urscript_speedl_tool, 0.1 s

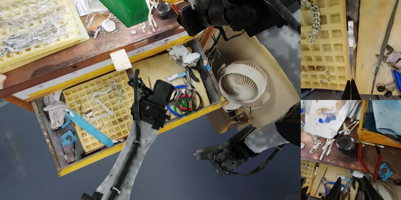R 100 429 374, -31 76 57, 81 -10 57, 33. L -16 693 181, -17 93 34, 93 4 36, 0. Camera 756, 1 95 30, 100 -1 0

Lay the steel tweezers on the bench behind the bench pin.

speedl(in_tool([0.000, 0.000, 0.000, 0.00, 0.00, 0.00]), a=5) # right
rq_move(159) # right
speedl(in_tool([-0.001, -0.004, 0.008, 0.01, -0.02, -0.01]), a=5) # left
rq_move(255) # left
